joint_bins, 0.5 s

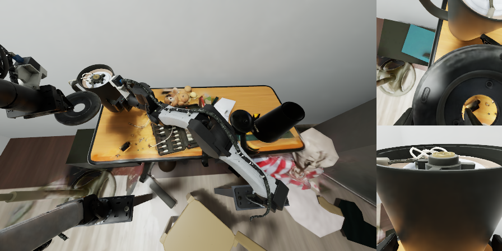R joints 49 157 120 34 -13 -1, 452 279 114, 47 88 -5, 88 -47 0, 93. L joints 12 79 82 -69 -1 0, 301 366 225, 38 9 -92, 21 -98 -1, 49. Camera 55 4 562, 44 -7 -90, -8 -100 4

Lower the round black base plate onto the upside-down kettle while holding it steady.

128 127 128 128 127 128 255 138 186 188 122 146 167 17
